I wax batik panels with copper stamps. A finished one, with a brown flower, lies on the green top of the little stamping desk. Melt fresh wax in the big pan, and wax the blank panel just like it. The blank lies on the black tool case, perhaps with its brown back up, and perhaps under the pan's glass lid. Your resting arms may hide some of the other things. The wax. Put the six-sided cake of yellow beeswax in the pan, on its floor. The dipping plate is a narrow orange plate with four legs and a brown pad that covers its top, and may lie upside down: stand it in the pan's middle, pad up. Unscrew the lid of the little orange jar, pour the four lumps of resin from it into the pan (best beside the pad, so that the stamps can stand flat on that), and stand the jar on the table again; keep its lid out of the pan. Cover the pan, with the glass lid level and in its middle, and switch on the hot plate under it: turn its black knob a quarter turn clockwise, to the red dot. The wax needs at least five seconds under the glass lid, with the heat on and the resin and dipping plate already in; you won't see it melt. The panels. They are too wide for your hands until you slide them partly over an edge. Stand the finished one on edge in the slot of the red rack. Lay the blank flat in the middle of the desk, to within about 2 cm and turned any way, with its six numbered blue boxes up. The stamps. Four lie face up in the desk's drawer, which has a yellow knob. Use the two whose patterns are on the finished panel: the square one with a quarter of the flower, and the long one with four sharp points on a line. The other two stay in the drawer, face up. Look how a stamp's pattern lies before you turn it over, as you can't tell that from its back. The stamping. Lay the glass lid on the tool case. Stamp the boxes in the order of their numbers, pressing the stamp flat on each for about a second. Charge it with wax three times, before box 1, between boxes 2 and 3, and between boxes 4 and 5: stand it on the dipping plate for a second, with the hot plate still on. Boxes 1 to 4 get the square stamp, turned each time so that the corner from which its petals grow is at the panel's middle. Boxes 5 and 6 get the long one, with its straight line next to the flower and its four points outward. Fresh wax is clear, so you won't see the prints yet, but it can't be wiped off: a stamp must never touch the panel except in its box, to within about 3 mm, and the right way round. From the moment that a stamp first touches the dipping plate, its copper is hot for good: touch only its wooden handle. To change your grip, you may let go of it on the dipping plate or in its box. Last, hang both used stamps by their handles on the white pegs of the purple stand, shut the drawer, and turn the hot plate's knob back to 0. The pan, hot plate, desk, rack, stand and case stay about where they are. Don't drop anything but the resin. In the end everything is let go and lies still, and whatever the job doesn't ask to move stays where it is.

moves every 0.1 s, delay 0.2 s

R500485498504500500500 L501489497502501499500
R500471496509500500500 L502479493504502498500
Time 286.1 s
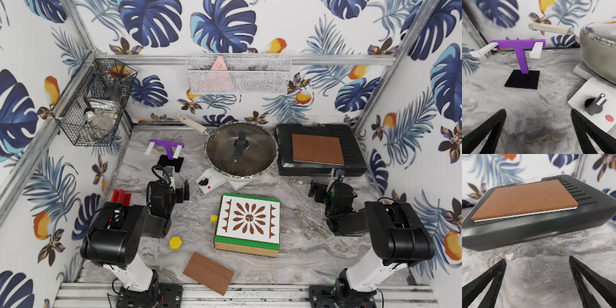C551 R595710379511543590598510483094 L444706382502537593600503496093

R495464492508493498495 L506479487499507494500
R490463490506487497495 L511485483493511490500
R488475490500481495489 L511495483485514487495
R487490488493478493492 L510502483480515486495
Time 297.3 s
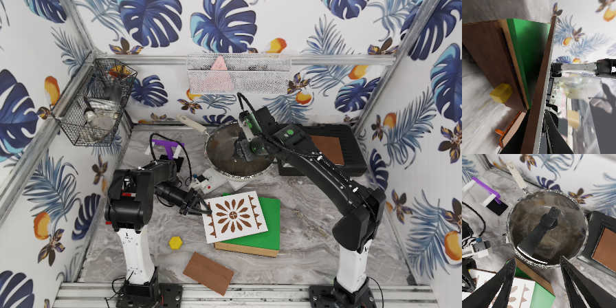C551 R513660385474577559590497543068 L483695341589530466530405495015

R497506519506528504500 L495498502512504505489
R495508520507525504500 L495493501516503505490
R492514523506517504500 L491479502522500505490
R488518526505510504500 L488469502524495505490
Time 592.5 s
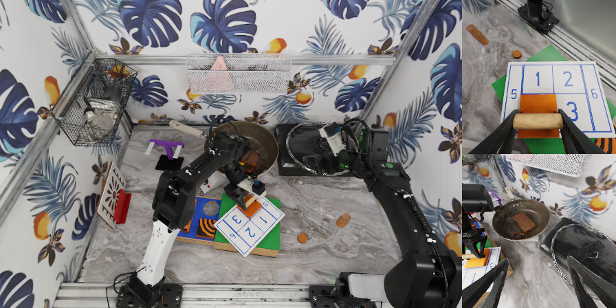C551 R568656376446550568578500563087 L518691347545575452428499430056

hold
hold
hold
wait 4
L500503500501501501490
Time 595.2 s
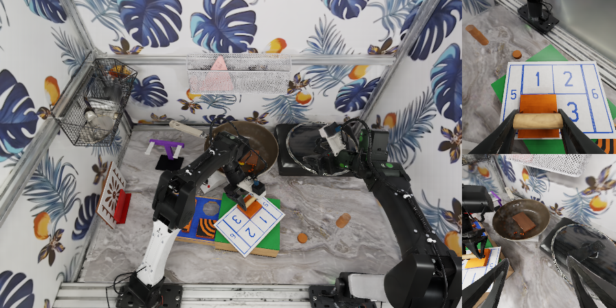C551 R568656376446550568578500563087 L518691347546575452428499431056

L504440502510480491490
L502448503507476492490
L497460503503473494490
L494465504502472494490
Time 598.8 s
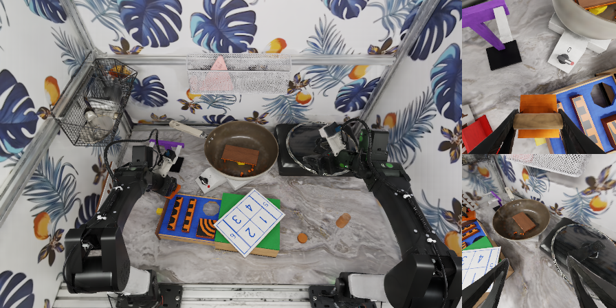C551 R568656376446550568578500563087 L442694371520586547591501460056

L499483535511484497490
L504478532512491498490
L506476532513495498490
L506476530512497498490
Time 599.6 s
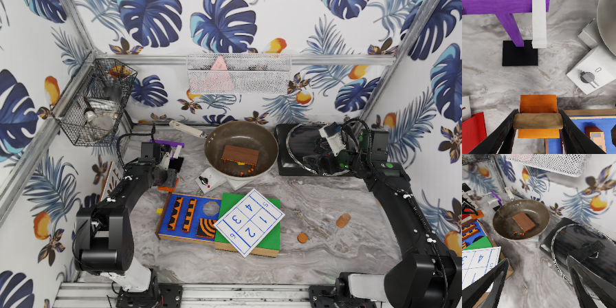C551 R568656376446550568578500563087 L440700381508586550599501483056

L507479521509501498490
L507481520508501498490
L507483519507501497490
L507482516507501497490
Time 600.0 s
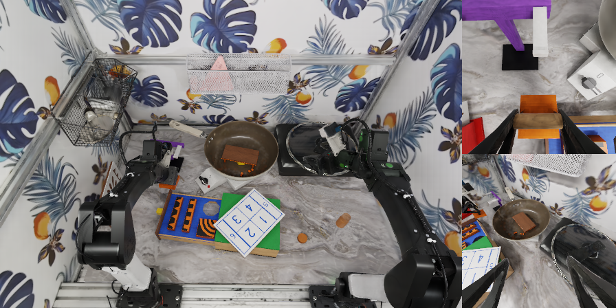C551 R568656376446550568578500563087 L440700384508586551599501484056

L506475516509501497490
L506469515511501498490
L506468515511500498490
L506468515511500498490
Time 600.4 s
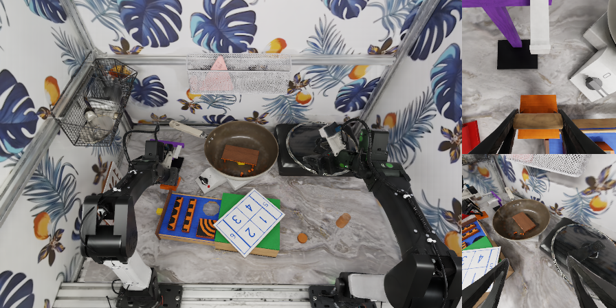C551 R568656376446550568578500563087 L440704384508588548599500483056

L505468515511500498490
L504469514510500498490
L502473512509500498490
L502480508507500499490
L502490504504501499490
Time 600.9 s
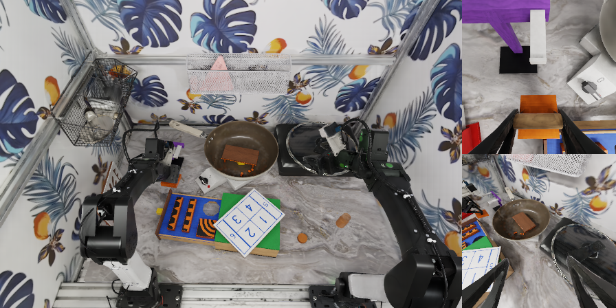C551 R568656376446550568578500563087 L441700387508585551599500484056

L502498501
L502502500
L501502500
hold
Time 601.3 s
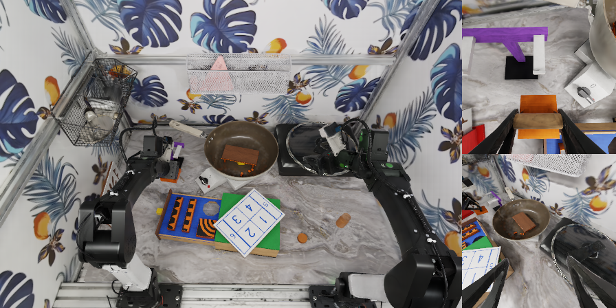C551 R568656376446550567578500563087 L441696388509583556599500484056

L500502500
hold
L500502500
L499502500
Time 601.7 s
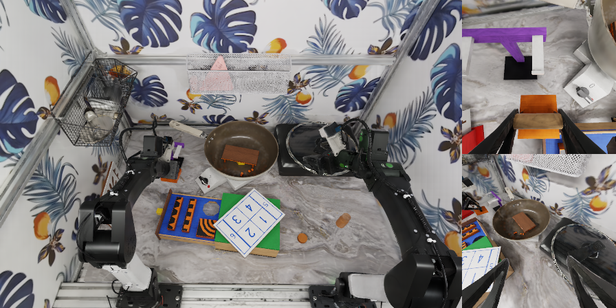C551 R568656376446550567578500563087 L442696388510582556599500483056

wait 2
L500500504502499500490
L501499509504499500490
L501501508
L501504504500500500490
L501507503
L501508504
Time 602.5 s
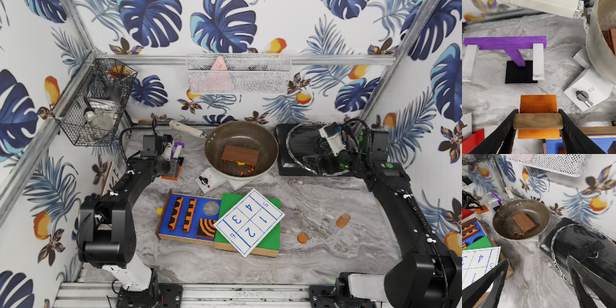C551 R568656376446550567578500563087 L442694390510580559599500483056

L502507508
L503505510
L503504511
L503504511
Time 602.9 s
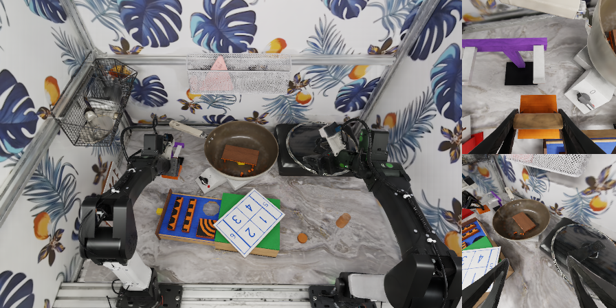C551 R568656376446550567578500563087 L442695392510580559599500483056

L503504510497499500490
L503505507496499500490
L502503504495499500490
L501502502495499500490
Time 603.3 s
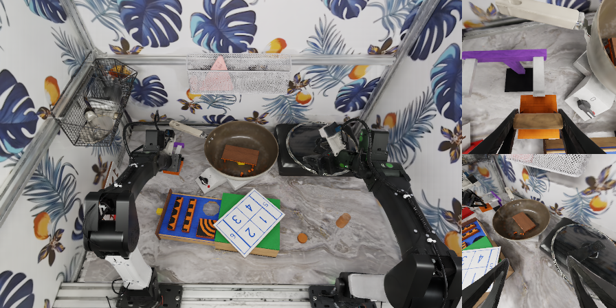C551 R568656376446550567578500563087 L443694397510580560598500483056

L501501502496498500490
L501501502497498500490
L500505500497498500490
L500507498497499501490
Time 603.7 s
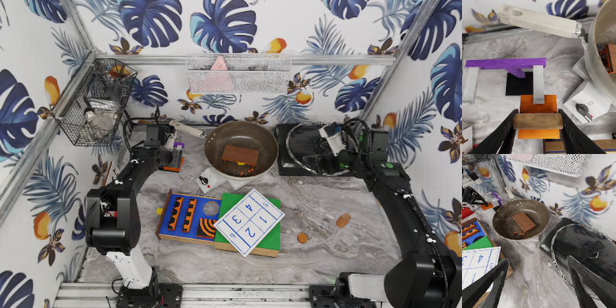C551 R568656376446550567578500563087 L444692399510579560598500482056

L499507498497499501490
L500507498497499501490
L499507498497499501490
L499507498497499501490
L499507498497499501490
L499505498
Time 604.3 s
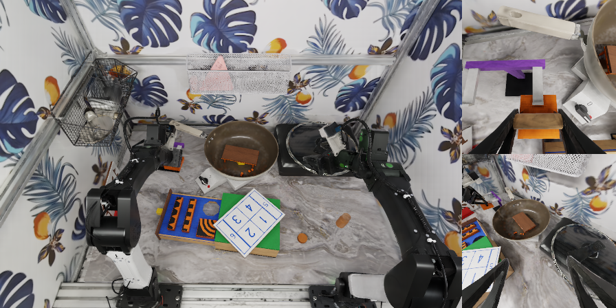C551 R568656376446550567578500563087 L444692400511580560598500482056

L499502499
hold
hold
hold
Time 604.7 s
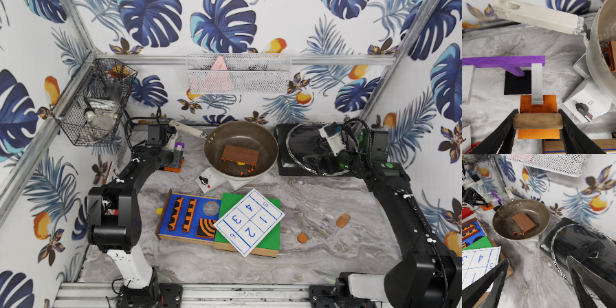C551 R568656376446550567578500563087 L444693399510581558598500483056

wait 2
L500501501
L501501503
L501501507
L502500510
L502499511
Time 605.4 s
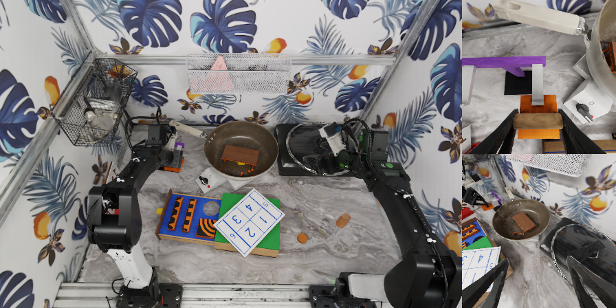C551 R568656376446550567578500563087 L444693400510581557599500483056

L503499511
L503499512501500499490
L503498514502500499490
L502499515504500499490
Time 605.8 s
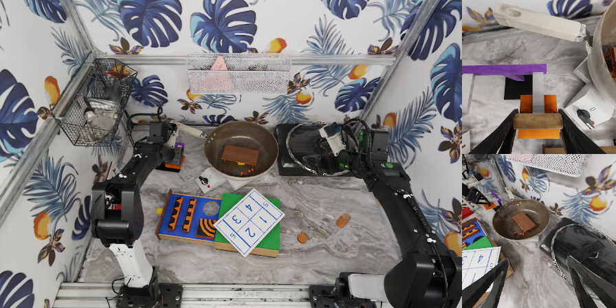C551 R568656376446550567578500563087 L444693404510581558599500483056

L502498515506500499490
L502498512506500499490
L502497513508500499490
L502499513509500499490
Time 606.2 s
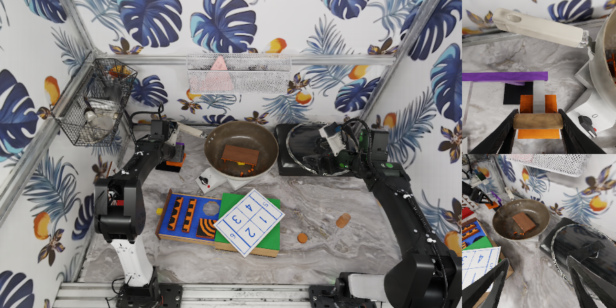C551 R568656376446550567578500563087 L445694407510580559599500484056

L502502511508500499490
L502508504504500499490
L502511500
L501513497499500500490
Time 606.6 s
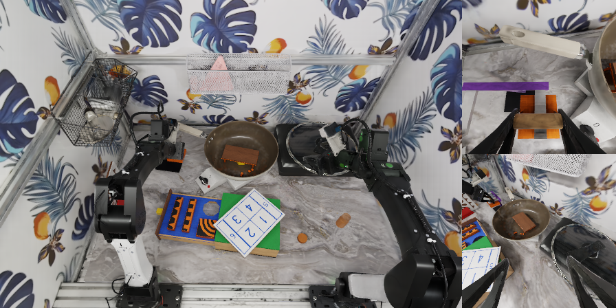C551 R568656376446550567578500563087 L445692410510576565599500484056

L501512496
L501510497
L501508497
L501508497
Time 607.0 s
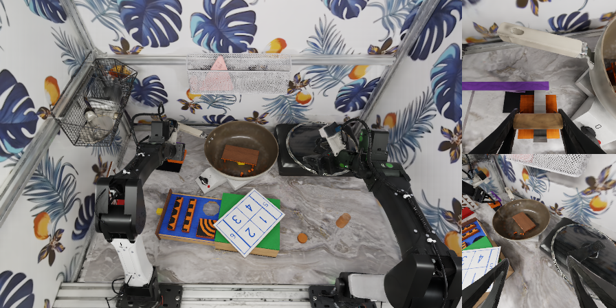C551 R568656376446550567578500563087 L445694410510576565599500484056

L501508497
L501508497
L501506498
L501502500
hold
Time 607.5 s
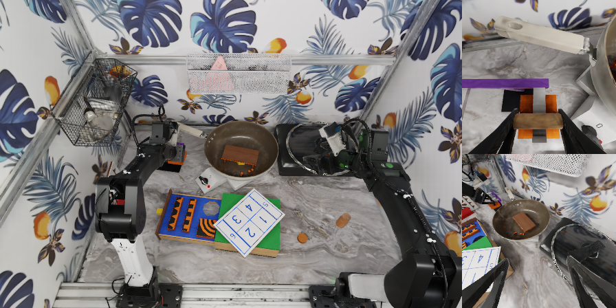C551 R568656376446550567578500563087 L445696409510576564599500484056

hold
hold
hold
L500500500500500500533
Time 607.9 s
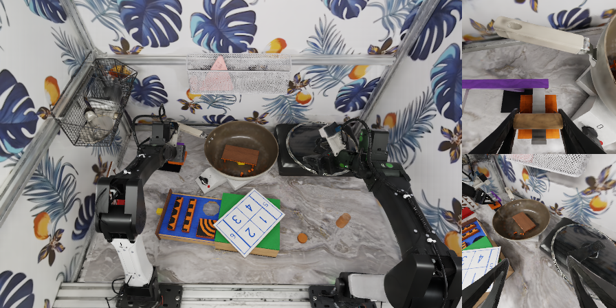C551 R568656376446550567578500563087 L445696410510576564599500484056

L500500499500500500533
L499496492498500500528
L499492483496501500500
L498481474495501500500
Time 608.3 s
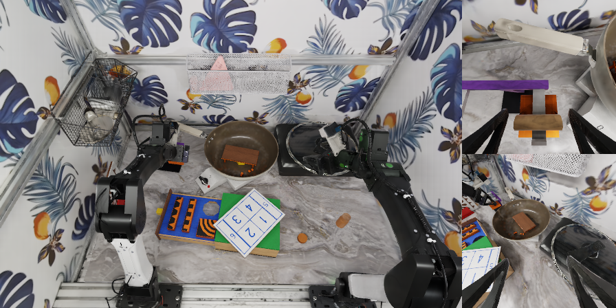C551 R568656376446550567578500563087 L445695410510575565599500484087

L496468468495500500500
L494465460493499503492
L493471453489498505492
L492480449485498506495
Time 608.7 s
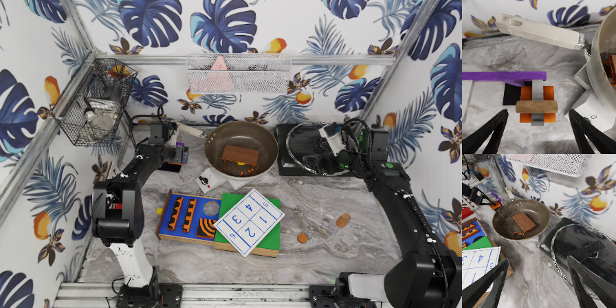C551 R568656376446550567578500563087 L445692405510578562599500484086

L495485447485498506492
L499483446487498506493
L501481451490498505500
L501488449490498504494
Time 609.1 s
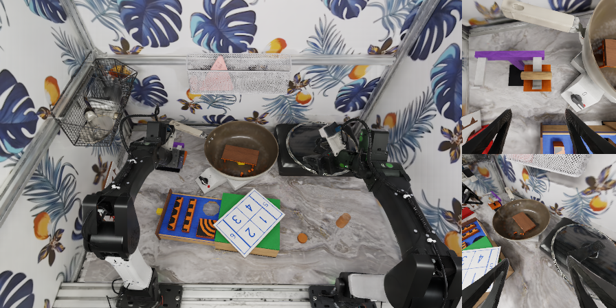C551 R568656376446550567578500563087 L444687392506584554599502485075

L499499446489497503494
L499507442487497503500
L499509442487497503493
L500508443488498502493
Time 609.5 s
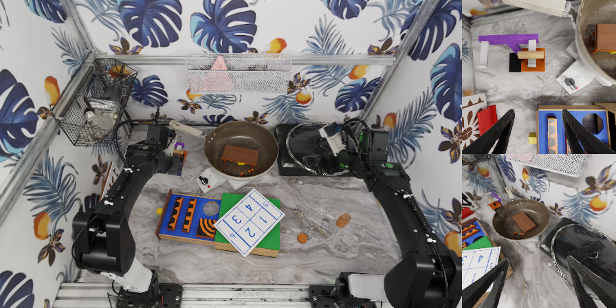C551 R568656376446550567578500563087 L446683380503588548599505486068

L500509443489498502500
L498506457491498502500
L499507458491498501490
L500509457490498500490
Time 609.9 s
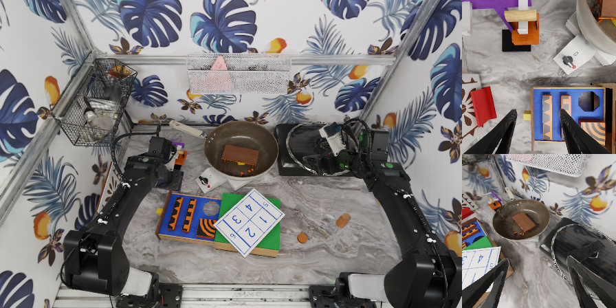C551 R568656376446550567578500563087 L447686365502592540599505486062

L502513448488498499495
L501509457490498499500
L503513468493500498500
L506519478496501496500
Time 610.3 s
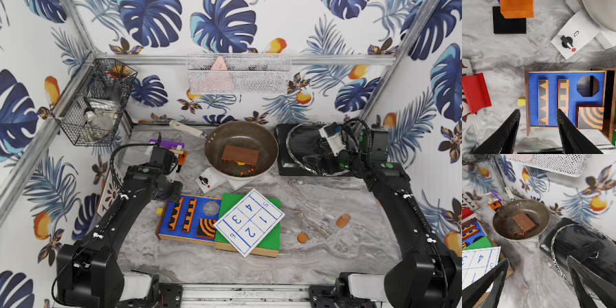C551 R568656376446550567578500563087 L448689354501594534599504486052

L505524486497501496500
L503520496499501497500
L502513504
L501511505502500498500
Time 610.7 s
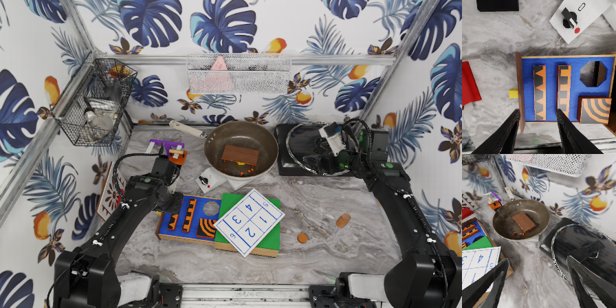C551 R568656376446550567578500563087 L448696348503596529599502485052

L501509502
L500509497498500499500
L499507494496500500500
L499509491495500500500
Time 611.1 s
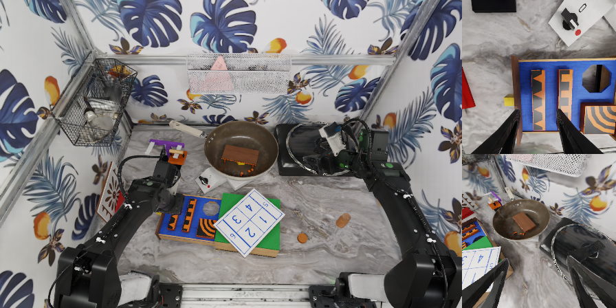C551 R568656376446550567578500563087 L449700350504595532599501485052

L498510489494500500500
L498510488494500500500
L498509489494500500500
L499506490495500500500
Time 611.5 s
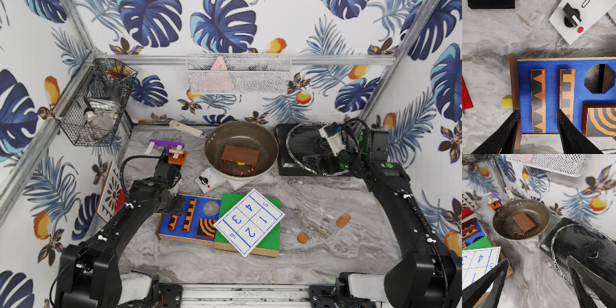C551 R568656376446550567578500563087 L449702349504595530599501485052

L499504492496500500500
L499503492496500500500
L498503492496500500500
L498503492496500500500
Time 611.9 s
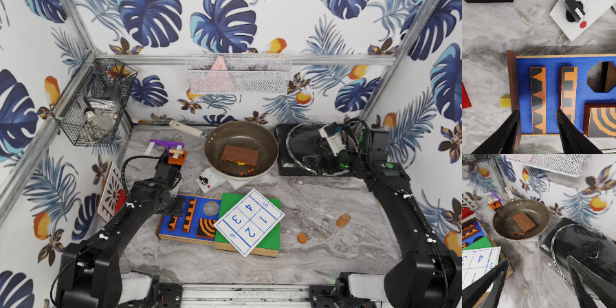C551 R568656376446550567578500563087 L449703349503596529599501485052

L499503492496500500500
L499502493497500500500
L499502494
L499501496
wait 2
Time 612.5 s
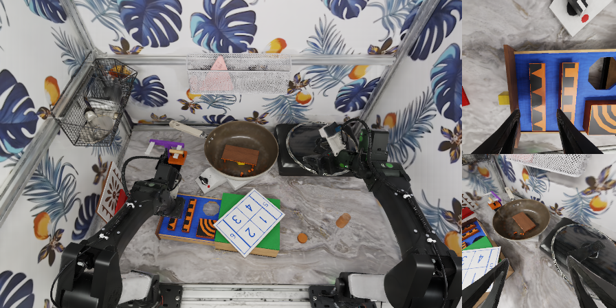C551 R568656376446550567578500563087 L449703347503597526599501485052

hold
L500498501
L500499501
L500499501
L500499501
L500499501
L500499501
hold
R491491493494501504500 L500500504
R481482485487503508500 L501502507502500500500
R480480485487503508500 L501503507
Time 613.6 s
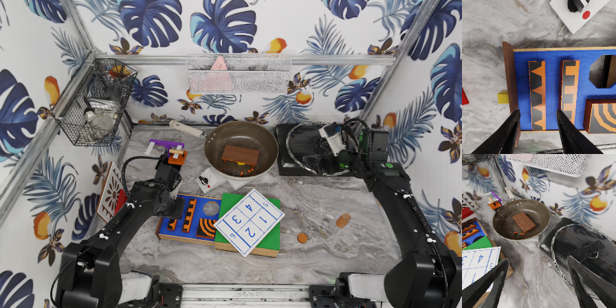C551 R568656376446550567578500563087 L449704346503597525599500485052

R479477482484505509500 L501506508
R479481479480506509500 L501510507
R481485481481506508500 L501511506
R480485480479507509500 L501512506
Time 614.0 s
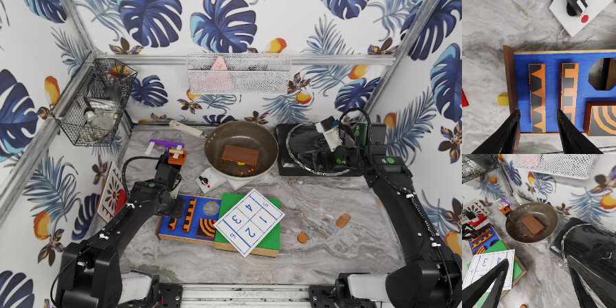C551 R560649372442552562577512562087 L449704348504596527599500485052

R480488478475508509500 L501512506
R483492481478507507500 L501510506
R482489479478507508500 L501512506
R481489477477508508500 L501512507
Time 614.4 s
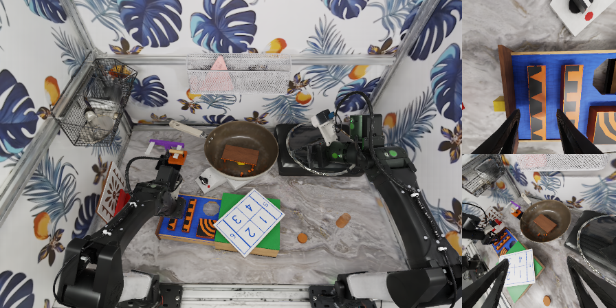C551 R552641367438556555577529557087 L449707348504596527599500485052

R484490481480507507500 L501511506
R481487481481507507500 L500510503
R480485480480507508500 L500508501499500500500
R480485482482506507500 L500508500
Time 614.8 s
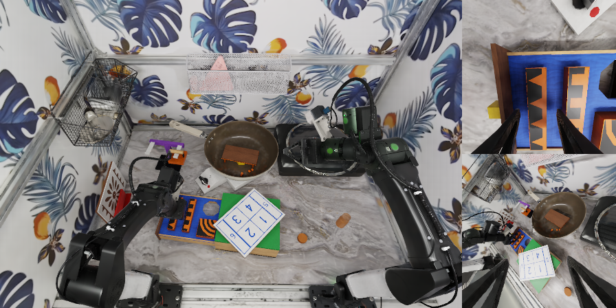C551 R545635361435559548575545548087 L449710349504596527599500485052

R478483481481506508500 L500505501
R477483479480506508500 L500505501
R480487482482506507500 L500504502
R479486481481506508500 L500504502
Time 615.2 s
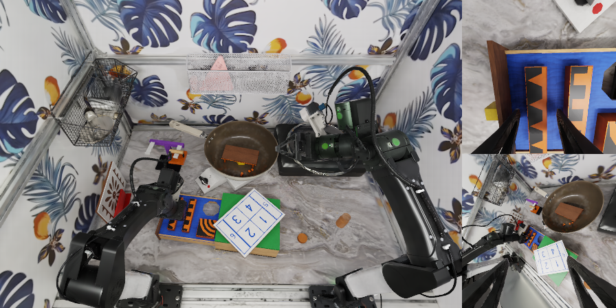C551 R536628355430559540572558539087 L449711348504596526599500485052

R478485481479506509500 L500504502
R481487485482505507500 L500503501
R478486483481505508505
R476485480479504510505
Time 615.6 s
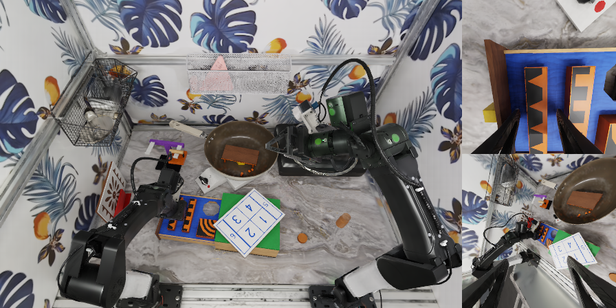C551 R528621350426558533567569527087 L449711348504597526599500485052

R480488483483503508500
R480486485482503509500 L500501500500500500460
R478484485480504511500 L500501500500500500460
R475482484479503513500 L500501500500500500467
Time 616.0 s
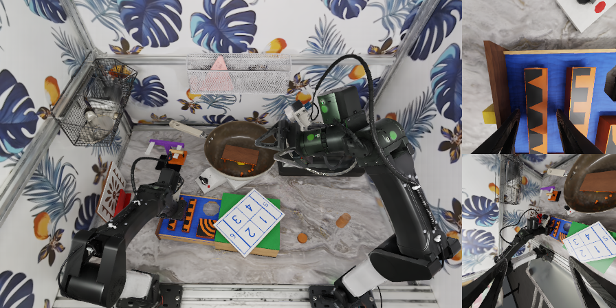C551 R521616345421556527560578515092 L449712349504597526599500485043

R475483485478502514500 L500501500500500500475
R477486493482502514500 L500501500499500500475
R477489501487503513500 L500501500500500500475
R473499507492503509500
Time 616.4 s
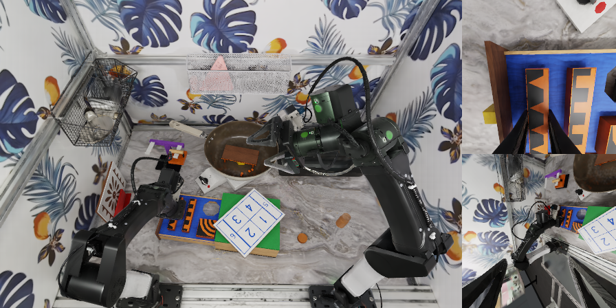C551 R514612340416551519551586497092 L449712349504597526599500485026

R472504510496503506500
R476504504499501504500 L500497500501500500490
R482507502499500501500 L499493500503499500490
R490506502 L498487501506499499490
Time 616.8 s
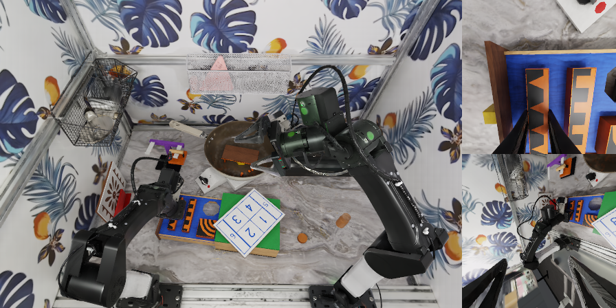C551 R506614340413547514545588487092 L449712349504597526599500485026

R495503504 L497481501509499499490
R497503506 L496473502512498498490
R497502506 L495467505514498498490
R497503506 L493462506516497498490
